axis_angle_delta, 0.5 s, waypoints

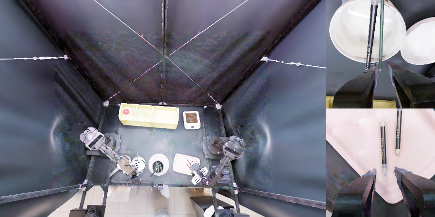R -199 -267 46, 35 28 -89, 62 -78 0, 22. L -152 209 113, 24 8 -97, -30 95 1, 14. Camera -216 3 1248, 44 -1 -90, 2 -100 2

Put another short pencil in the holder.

right position: 0.0 0.0 0.0; rotation: -0.31 -0.24 -0.92 0.1; gripper: 2.3
left position: -0.2 0.2 -1.6; rotation: -0.16 -0.25 -0.95 3.3; gripper: 1.2
